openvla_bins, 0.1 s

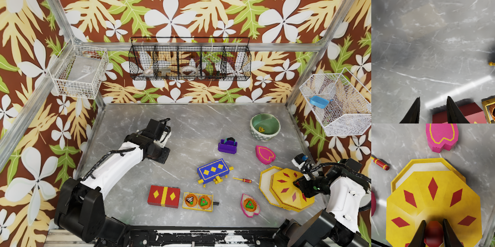R 452 239 794, -17 22 96, 92 -31 24, 20. L -105 136 857, 17 29 94, 91 33 -27, 34. Camera 888, 0 -63 -78

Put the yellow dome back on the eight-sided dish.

128 128 128 128 128 128 40 128 128 128 128 128 128 95
